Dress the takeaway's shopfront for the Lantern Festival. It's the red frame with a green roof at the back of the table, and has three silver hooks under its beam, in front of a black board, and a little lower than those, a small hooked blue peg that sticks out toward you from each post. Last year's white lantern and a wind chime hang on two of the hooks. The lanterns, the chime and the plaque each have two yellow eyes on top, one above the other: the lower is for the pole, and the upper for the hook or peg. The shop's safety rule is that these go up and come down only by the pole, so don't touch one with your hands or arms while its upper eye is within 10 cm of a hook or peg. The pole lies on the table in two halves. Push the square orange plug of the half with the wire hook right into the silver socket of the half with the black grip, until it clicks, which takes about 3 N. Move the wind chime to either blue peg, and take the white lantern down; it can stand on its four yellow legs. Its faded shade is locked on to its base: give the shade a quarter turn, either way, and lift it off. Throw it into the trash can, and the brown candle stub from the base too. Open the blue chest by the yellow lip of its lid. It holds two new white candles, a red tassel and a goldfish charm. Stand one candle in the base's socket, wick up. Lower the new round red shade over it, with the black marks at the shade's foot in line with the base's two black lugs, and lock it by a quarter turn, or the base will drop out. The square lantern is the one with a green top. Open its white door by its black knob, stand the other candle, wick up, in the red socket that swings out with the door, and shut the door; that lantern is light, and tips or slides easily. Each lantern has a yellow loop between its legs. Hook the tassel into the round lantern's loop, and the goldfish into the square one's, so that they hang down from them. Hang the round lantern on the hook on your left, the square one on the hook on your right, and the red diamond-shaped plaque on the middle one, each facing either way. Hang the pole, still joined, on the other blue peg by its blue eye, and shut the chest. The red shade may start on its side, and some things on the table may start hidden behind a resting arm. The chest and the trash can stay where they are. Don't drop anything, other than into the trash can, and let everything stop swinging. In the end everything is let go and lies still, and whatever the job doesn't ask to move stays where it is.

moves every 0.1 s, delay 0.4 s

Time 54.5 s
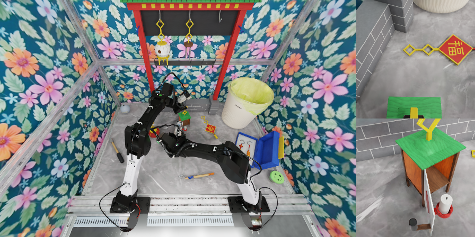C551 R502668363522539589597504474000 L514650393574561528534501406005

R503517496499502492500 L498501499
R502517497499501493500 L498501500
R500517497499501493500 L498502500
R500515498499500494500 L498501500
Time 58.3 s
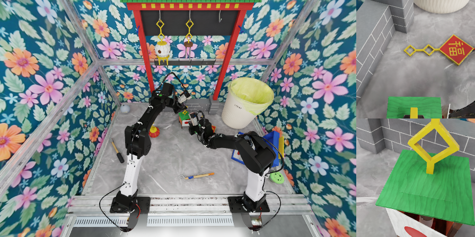C551 R520674384450536579583497555000 L514649394574561528534502406005

R494499502501492502500 L498502498
R493498501501494502500 L498501498
R494498501501496502500 L498501497
R493498497501495502500 L498502497
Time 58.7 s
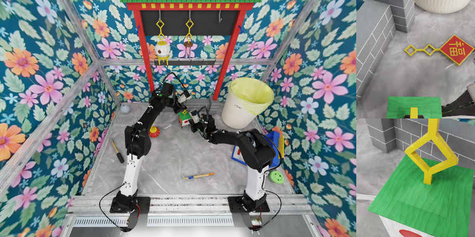C551 R520673387440536571576497565000 L514649394574561529535502406005

R492497493502495502500 L498502497
R497497491502496502500 L498502497
R502496489502496502500 L498501497
R512492482501497502500 L498501497
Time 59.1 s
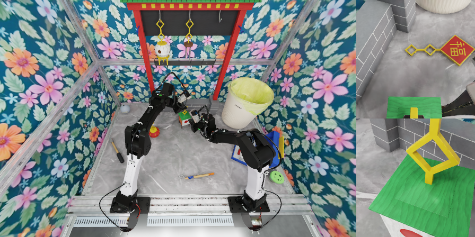C551 R520674387438537570574497567000 L514650394573561529536502407005

R517488473501496502500 L498502497
R522486472 L498502498
R521483477501499501500 L498501498
R512484486 L498501498
